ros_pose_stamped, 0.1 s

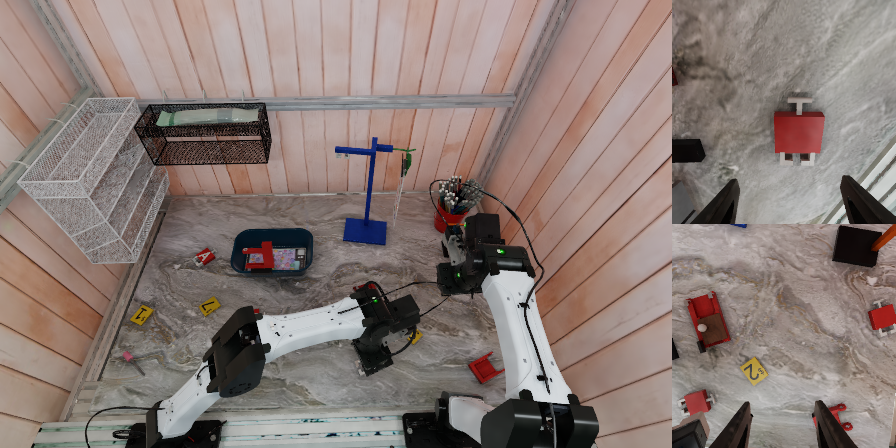R 267 -325 208, 38 3 -93, 7 -100 0, 44. L 158 -134 67, 2 -4 -100, -93 -37 -1, 72. Camera -114 -51 893, 64 -2 -77, -3 -100 0
right_pose: {position: {x: 0.2665, y: -0.3251, z: 0.2084}, orientation: {x: -0.981, y: -0.033, z: -0.191, w: 0.006}}
right_gripper: {position: 0.0444}
left_pose: {position: {x: 0.1581, y: -0.1341, z: 0.0670}, orientation: {x: 0.827, y: -0.562, z: 0.020, w: 0.008}}
left_gripper: {position: 0.0715}

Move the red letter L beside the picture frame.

right_gripper: {position: 0.0450}
left_pose: {position: {x: 0.1505, y: -0.1365, z: 0.0590}, orientation: {x: 0.820, y: -0.573, z: -0.001, w: 0.001}}
left_gripper: {position: 0.0723}
